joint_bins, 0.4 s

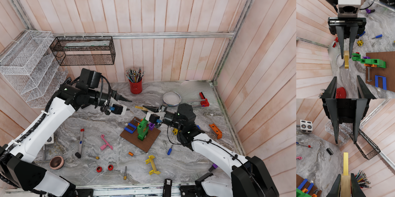R joints 27 68 39 33 -36 -46, 297 -49 279, 45 89 0, 64 -32 70, 14. L joints -27 87 95 -52 44 89, 294 24 317, 11 -85 -52, -65 33 -68, 31. Camera -115 -55 858, 63 -1 -77, -3 -100 -1

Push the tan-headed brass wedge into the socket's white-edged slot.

128 128 128 128 128 128 0 116 130 117 156 117 112 71
